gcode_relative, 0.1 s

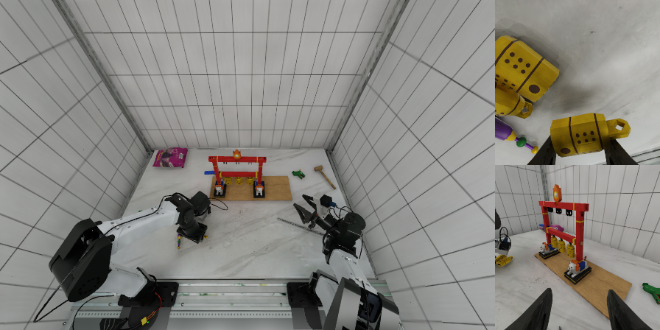R 277 -265 185, 74 67 -3, 67 -74 0, 54. L 185 155 39, -10 -4 -99, -38 -92 7, 47. Camera -47 -62 794, 64 1 -77, 0 -100 -1

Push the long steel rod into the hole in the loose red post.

T1 G91 G1 X0.0 Y0.0 Z0.0 A0.0 B0.0 C0.0 S54.3
T2 G91 G1 X-0.3 Y0.0 Z-3.3 A0.0 B0.1 C0.0 S30.3
